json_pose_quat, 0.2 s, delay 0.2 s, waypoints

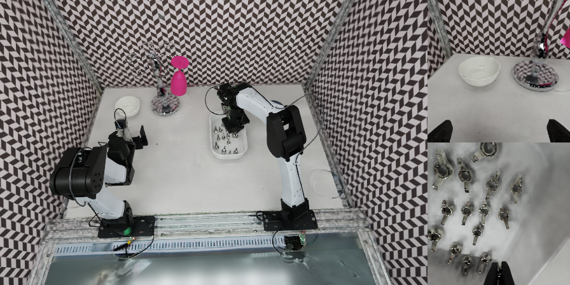R 374 -128 80, 3 -7 -100, 36 -93 8, 6. L 372 317 122, 98 6 -19, 7 -100 3, 91. Camera -184 -2 891, 53 -3 -85, -4 -100 1
{"right": {"position": [0.374, -0.128, 0.080], "rotation": [0.037, 0.982, 0.184, 0.006], "gripper": 0.006}, "left": {"position": [0.372, 0.317, 0.122], "rotation": [0.011, -0.771, -0.037, -0.635], "gripper": 0.091}}

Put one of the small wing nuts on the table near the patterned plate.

{"right": {"position": [0.382, -0.219, 0.129], "rotation": [0.023, 0.987, 0.158, -0.001], "gripper": 0.000}, "left": {"position": [0.372, 0.317, 0.123]}}
